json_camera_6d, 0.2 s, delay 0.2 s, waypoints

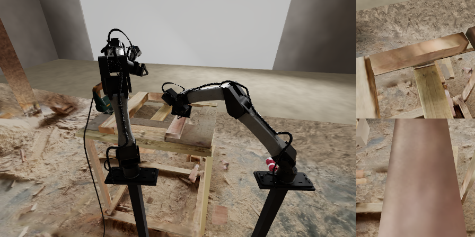R 30 -37 1053, 15 12 98, 97 17 -17, 57. L -217 -265 1006, 43 7 90, 87 25 -43, 94. Camera 1292, 0 -86 -51
{"right": {"position": [0.030, -0.037, 1.053], "rotation": [0.189, -0.978, 0.086, 0.971, 0.173, -0.167], "gripper": 0.057}, "left": {"position": [-0.217, -0.265, 1.006], "rotation": [0.253, -0.966, -0.048, 0.867, 0.248, -0.432], "gripper": 0.094}}

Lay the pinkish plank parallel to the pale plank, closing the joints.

{"right": {"position": [0.032, -0.024, 1.063], "rotation": [0.170, -0.984, 0.054, 0.966, 0.155, -0.206], "gripper": 0.016}, "left": {"position": [-0.217, -0.265, 1.006], "rotation": [0.253, -0.966, -0.048, 0.865, 0.248, -0.435], "gripper": 0.094}}
